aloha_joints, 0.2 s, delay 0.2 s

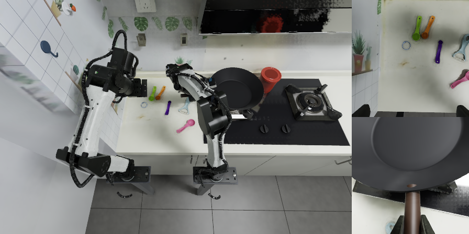R joints 26 112 96 -78 43 112, 371 -156 150, 26 -64 -73, -97 -17 -19, 18. L joints -16 77 99 -84 -7 -15, 275 152 303, 48 -1 -88, 1 -100 2, 94. Camera -168 -45 887, 48 3 -88, 2 -100 -2
[-0.279, 1.346, 1.728, -1.465, -0.122, -0.263, 1.00, 0.454, 1.954, 1.672, -1.356, 0.755, 1.949, 0.19]

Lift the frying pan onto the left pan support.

[-0.279, 1.346, 1.728, -1.465, -0.122, -0.263, 1.00, 0.437, 2.053, 1.715, -1.497, 0.968, 2.010, 0.00]
